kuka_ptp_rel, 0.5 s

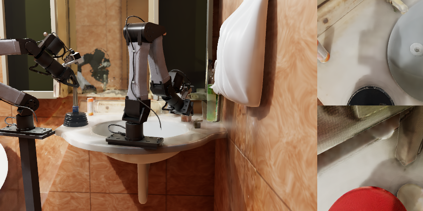R joints -20 93 24 36 0 -1, 356 -353 41, 78 -28 -56, -34 -94 0, 59. L joints -37 32 37 -47 -1 -1, 179 106 180, 61 -42 -67, -58 -82 -1, 18. Camera -885 -560 331, 95 26 -20, 26 -96 0

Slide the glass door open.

R: PTP_REL {A1 -0.31, A2 -10.61, A3 -3.54, A4 -9.84, A5 -1.00, A6 -2.39}
R: GRIP(85.4)
L: PTP_REL {A1 -0.45, A2 -2.94, A3 4.15, A4 -8.59, A5 0.08, A6 0.45}
L: GRIP(59.8)
